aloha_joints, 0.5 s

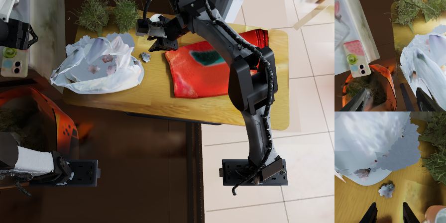R joints 28 136 115 -50 -38 -62, 418 31 90, -5 66 -75, 99 11 4, 38. L joints 14 92 99 -76 10 24, 349 366 255, 37 -10 -92, -22 -98 1, 70. Camera -2 0 871, 23 -3 -97, 0 -100 3
[0.243, 1.613, 1.730, -1.331, 0.182, 0.426, 0.75, 0.495, 2.369, 2.015, -0.869, -0.655, -1.086, 0.41]

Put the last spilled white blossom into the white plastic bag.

[0.243, 1.613, 1.730, -1.331, 0.182, 0.426, 0.75, 0.493, 2.417, 1.989, -0.850, -0.676, -1.105, 0.41]
